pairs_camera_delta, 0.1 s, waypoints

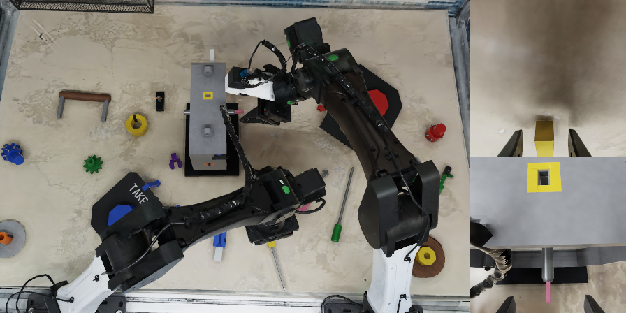R 24 -103 916, -71 21 67, 0 -96 29, 57. L 74 168 974, 5 48 88, 96 -26 8, 34. Camera 1002, 1 -30 -95

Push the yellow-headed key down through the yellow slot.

R: position x=+0 y=+0 z=+0 rotation rx=-0.1 ry=-0.7 rz=-0.1 grip=+1 | L: position x=+2 y=+8 z=+3 rotation rx=-1.0 ry=+0.2 rz=-0.2 grip=-1
